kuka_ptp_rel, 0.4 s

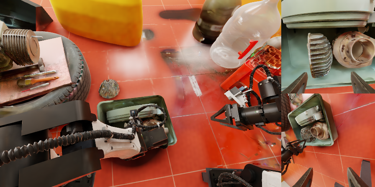R joints -6 73 43 -58 -32 0, 201 -242 314, 9 52 -85, -6 -85 -53, 59. L joints -69 107 41 -15 -20 -78, 159 64 172, 38 -1 -93, 17 -98 8, 74. Camera 33 80 797, 48 -4 -88, 4 -100 6

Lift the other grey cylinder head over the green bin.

R: GRIP(60.0)
L: PTP_REL {A1 19.63, A2 -10.45, A3 -4.66, A4 4.22, A5 7.18, A6 39.81}
L: GRIP(73.8)
